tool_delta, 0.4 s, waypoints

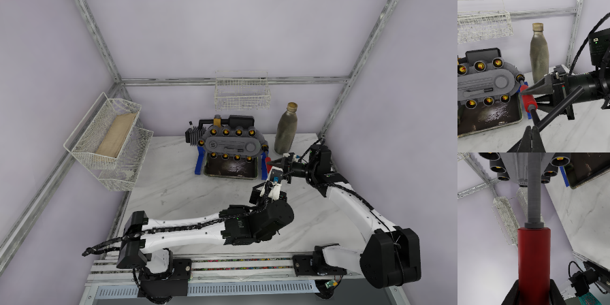R 165 613 436, -91 25 33, 11 91 -40, 24. L 139 530 319, 31 20 93, 95 3 -32, 0. Camera 881, 0 77 64, 100 0 0

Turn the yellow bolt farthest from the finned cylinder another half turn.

R512495503500501502476 L501500500500500500500
